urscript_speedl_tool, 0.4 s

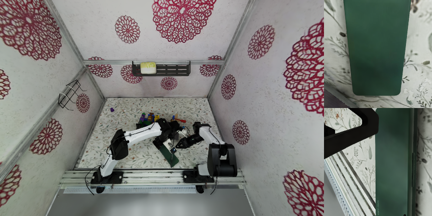R 116 773 291, -76 63 -15, 53 75 40, 40. L 9 784 317, -1 100 1, -79 0 -61, 86. Camera 887, 0 77 64, 100 0 0

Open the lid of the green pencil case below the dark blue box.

speedl(in_tool([0.000, 0.000, 0.000, 0.00, 0.00, 0.00]), a=5) # right
rq_move(137) # right
speedl(in_tool([0.002, 0.003, 0.075, -0.01, 0.00, 0.00]), a=5) # left
rq_move(1) # left
